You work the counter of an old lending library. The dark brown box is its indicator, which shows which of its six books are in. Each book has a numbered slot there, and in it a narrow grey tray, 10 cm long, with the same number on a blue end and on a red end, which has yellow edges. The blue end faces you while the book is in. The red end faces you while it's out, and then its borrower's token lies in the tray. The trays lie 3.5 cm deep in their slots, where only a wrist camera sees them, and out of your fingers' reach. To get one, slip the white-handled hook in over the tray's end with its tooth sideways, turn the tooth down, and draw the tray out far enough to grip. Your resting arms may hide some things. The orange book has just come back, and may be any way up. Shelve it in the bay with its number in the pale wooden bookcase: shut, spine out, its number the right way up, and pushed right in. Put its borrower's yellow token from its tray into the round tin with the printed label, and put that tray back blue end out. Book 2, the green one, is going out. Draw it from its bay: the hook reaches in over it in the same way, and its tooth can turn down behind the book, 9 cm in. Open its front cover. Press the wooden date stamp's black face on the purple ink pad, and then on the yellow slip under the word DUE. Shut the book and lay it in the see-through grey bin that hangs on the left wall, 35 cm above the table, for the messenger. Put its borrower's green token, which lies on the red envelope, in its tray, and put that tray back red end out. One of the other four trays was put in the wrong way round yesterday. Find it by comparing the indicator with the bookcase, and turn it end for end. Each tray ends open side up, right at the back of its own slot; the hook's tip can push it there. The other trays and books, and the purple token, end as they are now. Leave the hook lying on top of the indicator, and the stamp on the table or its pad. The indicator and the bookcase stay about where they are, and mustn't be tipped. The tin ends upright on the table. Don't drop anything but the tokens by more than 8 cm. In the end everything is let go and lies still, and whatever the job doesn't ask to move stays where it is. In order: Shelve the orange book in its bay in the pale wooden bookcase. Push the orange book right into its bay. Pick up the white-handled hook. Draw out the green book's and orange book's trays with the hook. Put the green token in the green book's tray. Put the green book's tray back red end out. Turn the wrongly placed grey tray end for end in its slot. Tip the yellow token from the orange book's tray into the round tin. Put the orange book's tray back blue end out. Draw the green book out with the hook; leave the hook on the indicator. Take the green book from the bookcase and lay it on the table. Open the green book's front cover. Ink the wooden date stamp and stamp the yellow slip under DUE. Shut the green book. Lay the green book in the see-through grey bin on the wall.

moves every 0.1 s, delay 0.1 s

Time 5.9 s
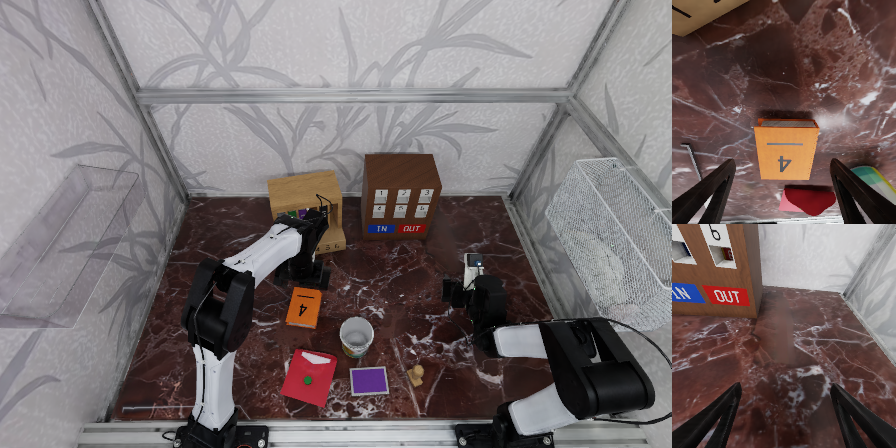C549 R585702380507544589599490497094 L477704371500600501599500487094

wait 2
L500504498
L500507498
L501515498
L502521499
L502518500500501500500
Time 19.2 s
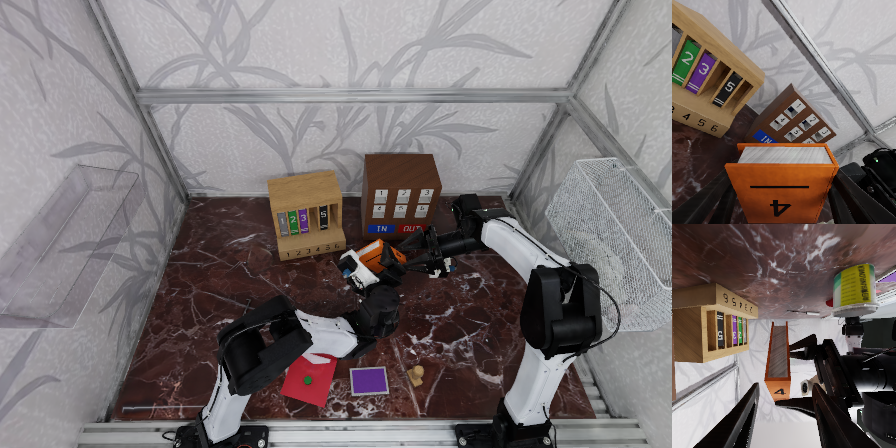C549 R537674375409540498501497400056 L521671378499500600571429501080

R492504507
R493504506
R493504507
R493504507
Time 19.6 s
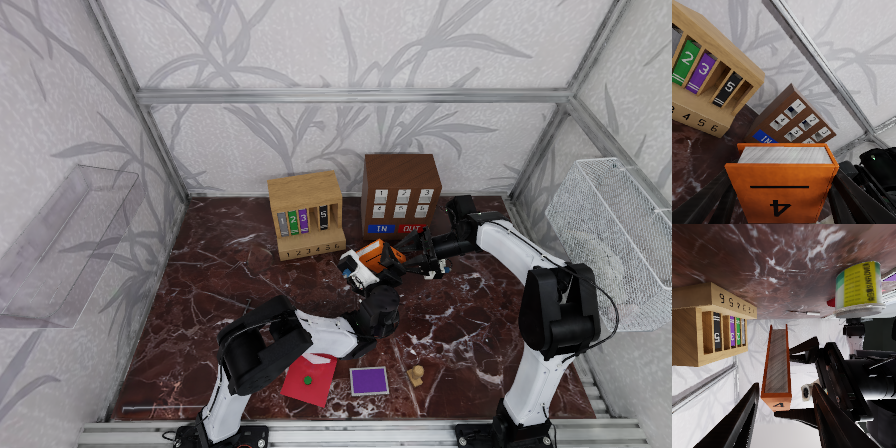C549 R534675375408540497502497400056 L521671378499500600571429501080

R493504507503501500500
R495503507503501500500
R498502507503501499500
R499501507503501499500
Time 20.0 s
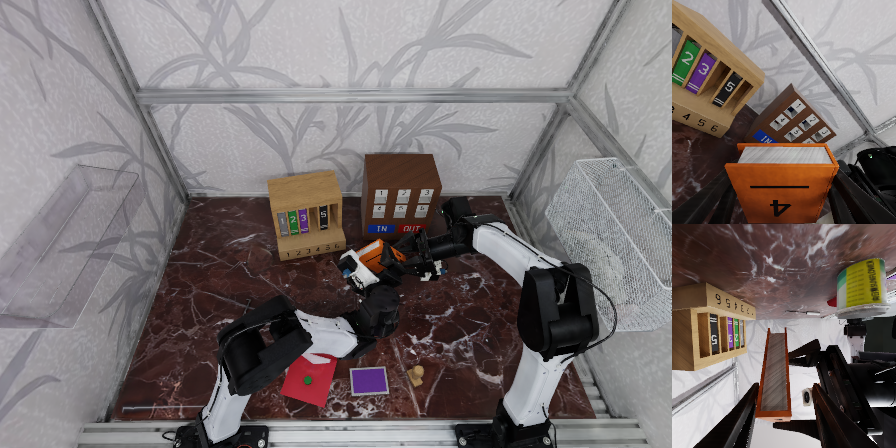C549 R532676375408540497502496400056 L521671378499500600571429501080

R500501506503501499500
R500501506503501499500
R500501506503501499500
R500501506503501499500
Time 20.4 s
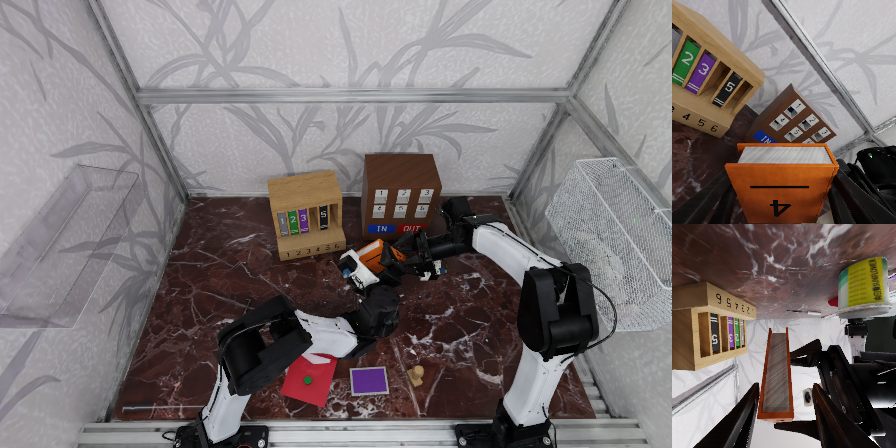C549 R532676375408539497501496400056 L521671378499500600571429501080

R501501505503500499500
R501501505503500499500
R501501505503500499500
R500501506504500499500
R500501506504500499500
R501501506503500499500
R501501506503500499500
R501501506504500499500
R500501506504500499500
R500501506504500499500
R501501506504501499500
R501501506504500499500
R500501506503500499500
R500501505503500499500
R501501506504500499500
R500501506504500499500
R500501506504500499500
R500501506504500499500
R500501506504500499500
R501501506504501499500
R501501506503500499500
R501501505
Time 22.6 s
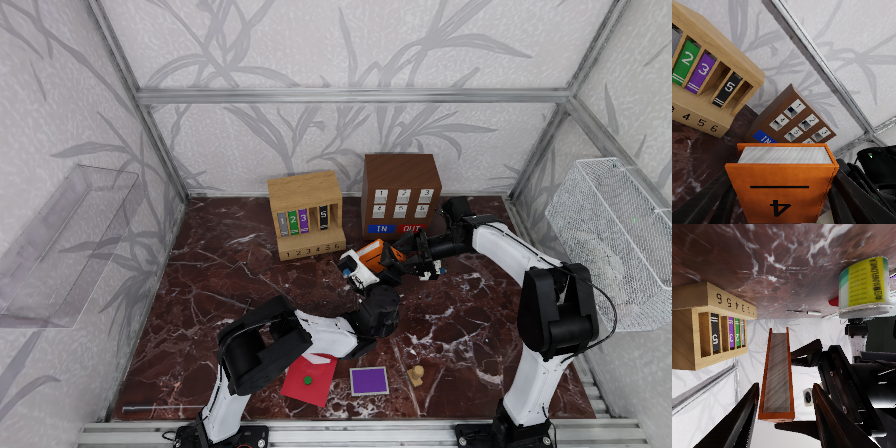C549 R532676375408539498501497400056 L521671378499500600571429501080

R501501504
R501501505
R501501505
R501501505
R500501505
R500501505
R501501505
R501501505
R501501505
R501501505
R500501505
R501501505
R501502505
R501502505
R501502504
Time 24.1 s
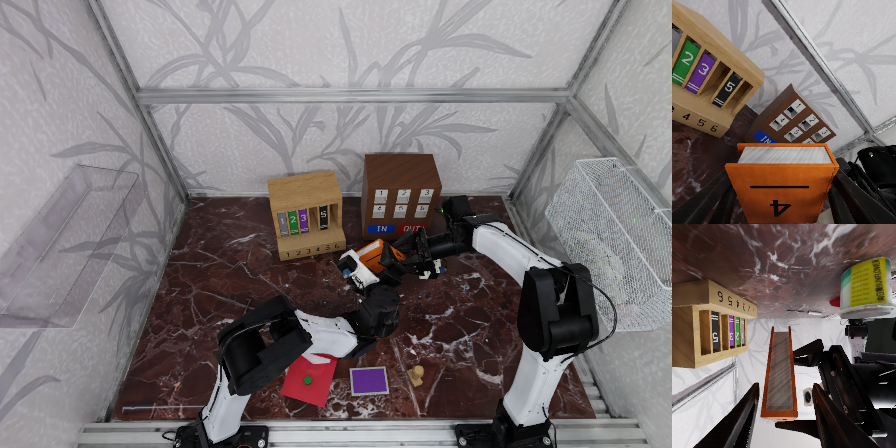C549 R532675376408539498502498400056 L521670378499500600571429501080

R501502504
R501502504501501499460
R501502504501501499460
R501503504501501499463
R500502502500500499478
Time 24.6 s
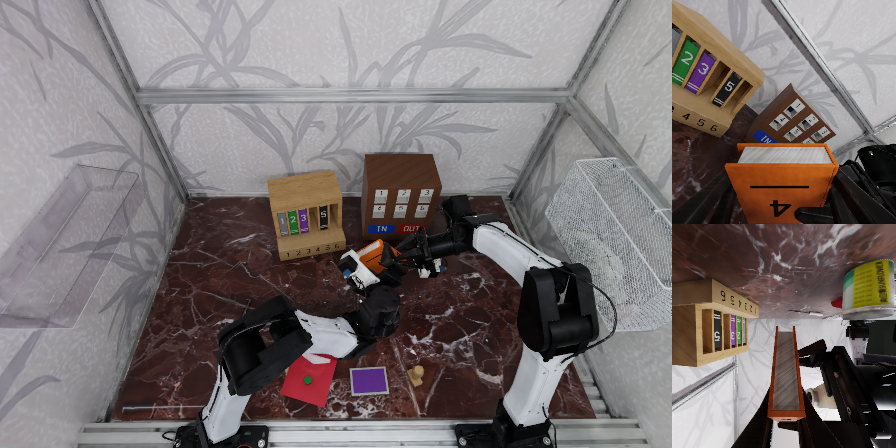C549 R532675376408540499501500400022 L521670378499500600571429500080

R500502501500501499479
R500502501500501499479
R500503501 L499500500500499500515
R500503500 L499500500500500500515
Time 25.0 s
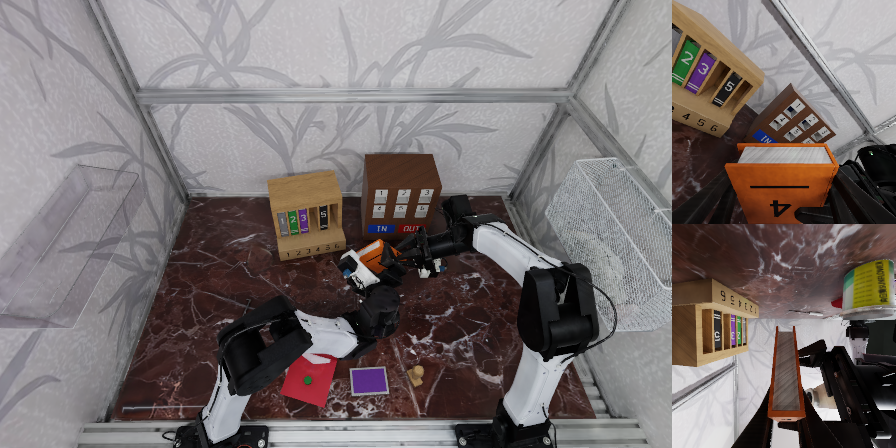C549 R532675376408540499501500400022 L521670378499500600571429500080

R500503501 L499500500500500500514
R500502500
L500504500
L500505500
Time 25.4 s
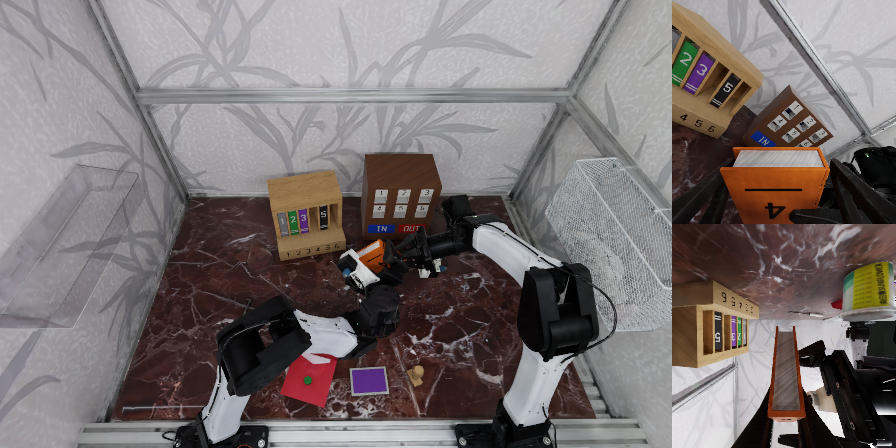C549 R532676376409540499501500400022 L521669378499499600570428500093

L499505494
L499506489
L499506476
L500507464
L500507461
